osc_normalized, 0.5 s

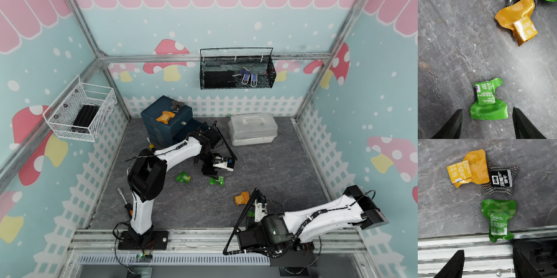R 46 -159 87, 42 0 -91, -8 -100 -3, 57. L 277 -13 88, -14 -41 -90, -95 30 1, 57. Camera -136 30 859, 63 0 -78, 0 -100 0

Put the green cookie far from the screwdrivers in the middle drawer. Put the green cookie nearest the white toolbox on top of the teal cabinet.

[0.002, -0.002, 0.000, 0.000, -0.002, 0.005, -0.25, 0.000, 0.000, 0.000, 0.000, 0.000, 0.000, -0.25]
